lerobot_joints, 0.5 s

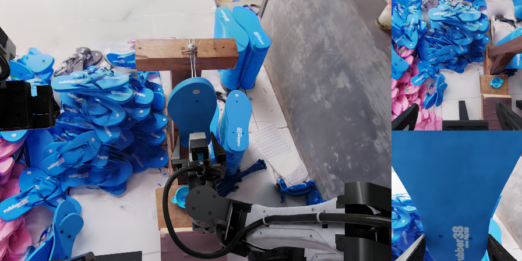R joints 68 89 24 55 67 4, 263 -11 441, 100 0 -6, 1 -100 9, 70. L joints 13 77 98 -85 6 11, 271 285 579, 45 0 -89, 1 -100 1, 92. Camera 23 41 951, 46 -9 -88, -10 -99 5
{"right_j1.pos": 67.5, "right_j2.pos": 88.6, "right_j3.pos": 23.9, "right_j4.pos": 55.5, "right_j5.pos": 67.2, "right_j6.pos": 3.6, "right_grip.pos": 77, "left_j1.pos": 13.1, "left_j2.pos": 77.3, "left_j3.pos": 98.0, "left_j4.pos": -85.1, "left_j5.pos": 6.2, "left_j6.pos": 10.9, "left_grip.pos": 100}

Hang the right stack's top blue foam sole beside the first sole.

{"right_j1.pos": 63.9, "right_j2.pos": 89.1, "right_j3.pos": 24.3, "right_j4.pos": 55.1, "right_j5.pos": 61.8, "right_j6.pos": 3.5, "right_grip.pos": 33, "left_j1.pos": 13.1, "left_j2.pos": 77.3, "left_j3.pos": 98.0, "left_j4.pos": -85.1, "left_j5.pos": 6.2, "left_j6.pos": 10.9, "left_grip.pos": 100}
